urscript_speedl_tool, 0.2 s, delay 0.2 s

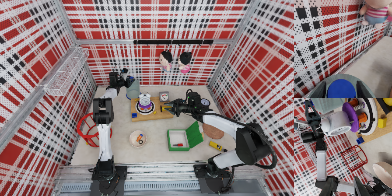R 130 634 482, -87 34 35, 15 87 -46, 31. L -121 641 782, 68 17 71, 72 0 -69, 45. Camera 837, 0 75 66, 100 -1 0

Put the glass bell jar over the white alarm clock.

speedl(in_tool([0.000, 0.000, 0.000, 0.00, 0.00, 0.00]), a=5) # right
rq_move(168) # right
speedl(in_tool([-0.001, -0.002, 0.001, 0.00, 0.00, 0.00]), a=5) # left
rq_move(203) # left
